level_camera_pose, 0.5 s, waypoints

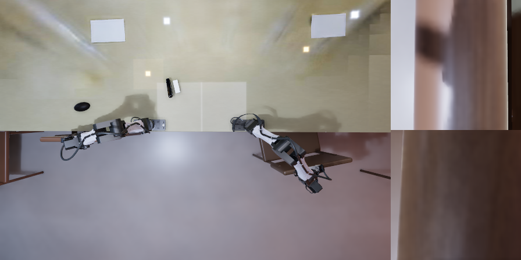R 637 1433 -273, 34 94 8, 28 -2 -96, 32. L -719 1423 -93, -49 87 0, -1 -1 100, 31. Camera 1468, -1 100 -3, 100 1 0
R659858182534594508528498404032 L320856227451587500499499600031

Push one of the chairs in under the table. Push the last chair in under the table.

R649850186541591507536491407010 L318849238445583508506494600008
